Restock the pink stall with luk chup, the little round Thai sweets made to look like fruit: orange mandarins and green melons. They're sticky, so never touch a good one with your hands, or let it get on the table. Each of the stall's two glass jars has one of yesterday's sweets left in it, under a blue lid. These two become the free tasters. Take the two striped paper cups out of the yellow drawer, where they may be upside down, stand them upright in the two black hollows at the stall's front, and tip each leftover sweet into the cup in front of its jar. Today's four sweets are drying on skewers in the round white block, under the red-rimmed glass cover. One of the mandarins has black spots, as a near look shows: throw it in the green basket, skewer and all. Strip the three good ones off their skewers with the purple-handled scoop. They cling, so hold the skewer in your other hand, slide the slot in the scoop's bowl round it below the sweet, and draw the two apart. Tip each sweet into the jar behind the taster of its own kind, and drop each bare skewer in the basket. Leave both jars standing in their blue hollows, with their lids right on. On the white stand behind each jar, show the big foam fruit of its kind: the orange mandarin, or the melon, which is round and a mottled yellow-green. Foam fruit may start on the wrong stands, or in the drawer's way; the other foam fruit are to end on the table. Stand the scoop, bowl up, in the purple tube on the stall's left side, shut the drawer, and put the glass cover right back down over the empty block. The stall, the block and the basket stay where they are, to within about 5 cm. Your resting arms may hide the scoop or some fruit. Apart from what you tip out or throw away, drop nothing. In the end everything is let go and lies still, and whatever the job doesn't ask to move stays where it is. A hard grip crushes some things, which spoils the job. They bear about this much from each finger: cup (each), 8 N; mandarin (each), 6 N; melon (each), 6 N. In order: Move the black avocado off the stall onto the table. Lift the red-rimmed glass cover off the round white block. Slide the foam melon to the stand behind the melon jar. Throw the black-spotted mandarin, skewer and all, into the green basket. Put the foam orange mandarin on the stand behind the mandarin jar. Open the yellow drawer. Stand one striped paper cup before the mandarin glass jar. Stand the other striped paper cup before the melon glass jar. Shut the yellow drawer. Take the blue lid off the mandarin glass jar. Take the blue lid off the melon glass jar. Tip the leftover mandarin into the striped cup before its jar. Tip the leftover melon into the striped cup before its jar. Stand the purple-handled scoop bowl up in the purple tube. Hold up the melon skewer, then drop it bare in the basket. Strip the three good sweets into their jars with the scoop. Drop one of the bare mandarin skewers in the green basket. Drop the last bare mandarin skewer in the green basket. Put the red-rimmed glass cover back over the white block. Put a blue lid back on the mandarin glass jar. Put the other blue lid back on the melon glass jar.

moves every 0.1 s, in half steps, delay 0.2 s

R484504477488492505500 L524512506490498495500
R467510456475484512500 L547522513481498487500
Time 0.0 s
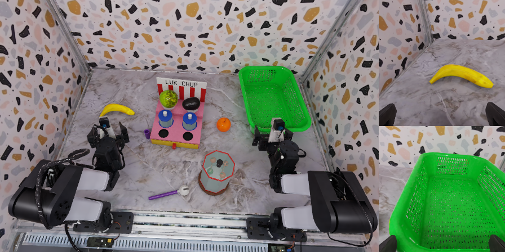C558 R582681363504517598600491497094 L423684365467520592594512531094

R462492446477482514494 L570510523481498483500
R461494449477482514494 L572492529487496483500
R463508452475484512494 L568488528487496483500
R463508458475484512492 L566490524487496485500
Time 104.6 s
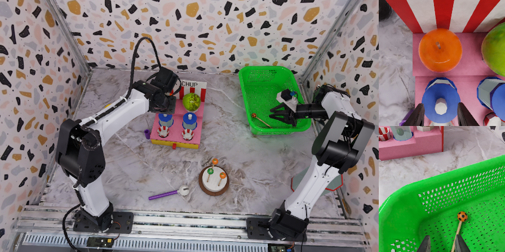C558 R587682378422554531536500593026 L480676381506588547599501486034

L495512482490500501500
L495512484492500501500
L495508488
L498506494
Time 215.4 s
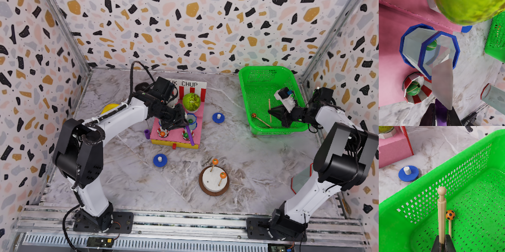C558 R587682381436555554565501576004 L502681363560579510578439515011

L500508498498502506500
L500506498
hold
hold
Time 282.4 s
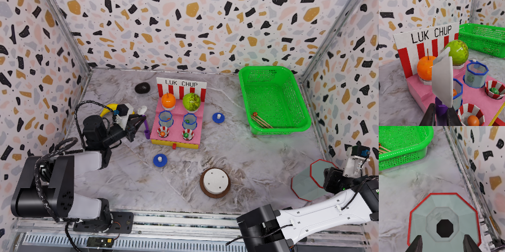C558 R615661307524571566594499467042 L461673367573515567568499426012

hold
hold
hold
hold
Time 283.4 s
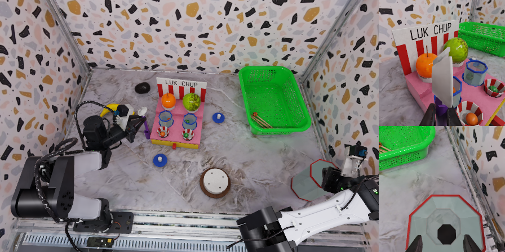C558 R615663309523571567595500468042 L461674367573516566568498426012

R512512503500506496500 L498502498
R504518502
R502518500496502498500 L498500500
R502518500 L496498500
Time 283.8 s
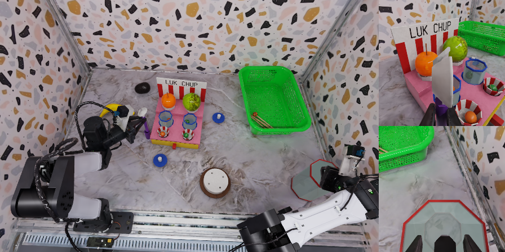C558 R616667311523569569595500469042 L461675366573517566568497426012

R504514498496504498500 L496500500
R504512498 L496502500
R506506496 L496504502
R506504496 L496504502
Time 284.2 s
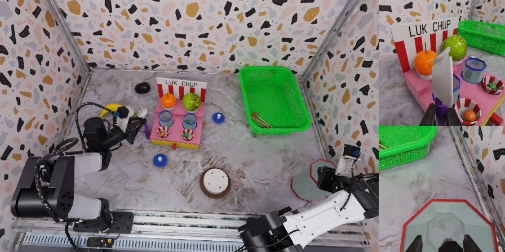C558 R616669312521570568595501469042 L461675366573517566568497426012

R506504496 L496504502
R506504496 L496504502
R504502496 L496502504
R504502498498502500494 L496502502
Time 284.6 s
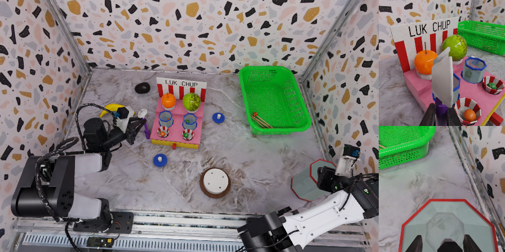C558 R616670312522570568595501469042 L461676366573516567568498426012

R502502498500500500494 L498502504
R502500500500500500488 L498502502
R500498500500500500488
R500500500500500500488
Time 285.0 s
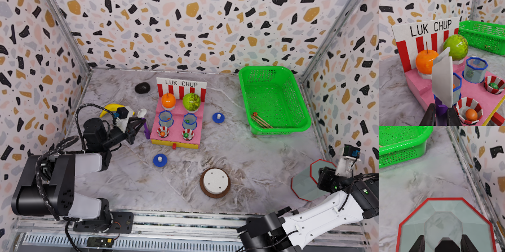C558 R616670311523571567595500467035 L460676366573516567568498427012

R500498500500500500488
R498498500500498500488
R496500500500498502489
R496500500500498502494
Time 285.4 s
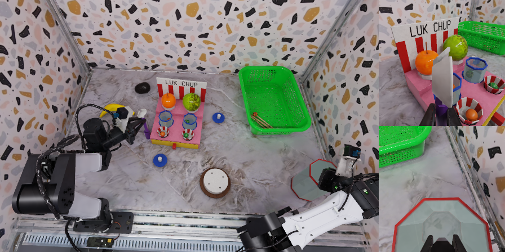C558 R617670311524571567594499467020 L460676366573516566567499426012

R496500500500498502494
R496498500502498502494
R496498500502498502504
R494498502
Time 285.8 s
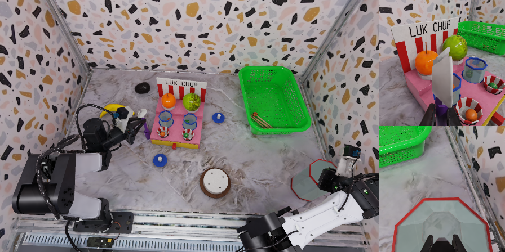C558 R617670311524571567594499467020 L460676366573515566567499426012

R494498502
R496498500
hold
hold
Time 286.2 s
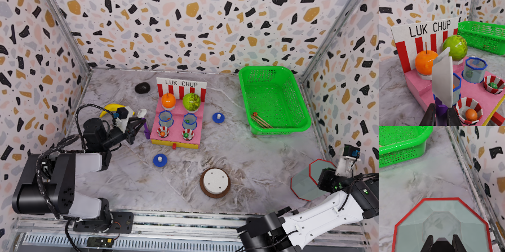C558 R616670311523571567595499468020 L460676366573515566567499426012

hold
hold
R500480502 L498502502
R500462502 L498504502
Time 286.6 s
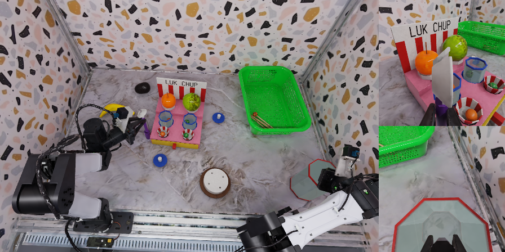C558 R616670311523570567595499469020 L460676366573515566567499426012

R509438519500510498500 L496504502
R524420536500518496500 L498502502504500500500
R526420560501514492500 L500500502
R527428568503514492500 L502500502506502500500
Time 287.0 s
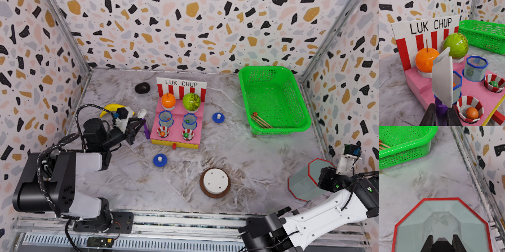C558 R614666312520573566595503469020 L460677366573516566568498426012

R527440572503514490500 L502500500506502500500
R511440569505508486500 L502506498
R497438568509502481500 L500512496502500500500
R494436557513500479500 L500516498
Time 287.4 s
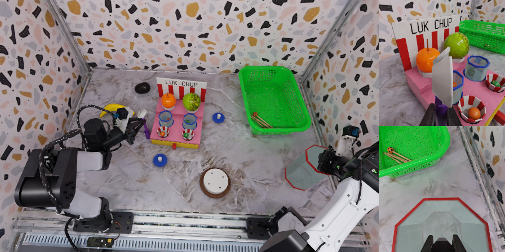C558 R612660321515576563595506471020 L460678367573516566567498426012

R481446545515500481500 L500516498
R468456536513498481500 L498514498
R454460531513496483500 L498514498494496500500
R446460528515496483500 L498516498494496500500
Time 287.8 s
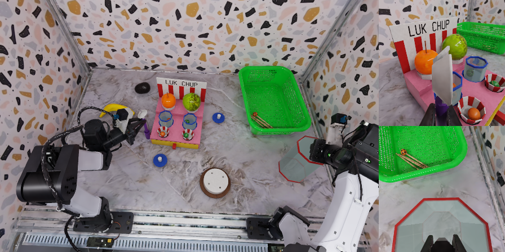C558 R603657328511577562598504479020 L460678367575513565566500425011

R446462526515498485500 L498514498494496500500
R448464528515498487500 L498512498494498500500
R450466529515498489500 L500506498
R448464532517500491500 L500506498
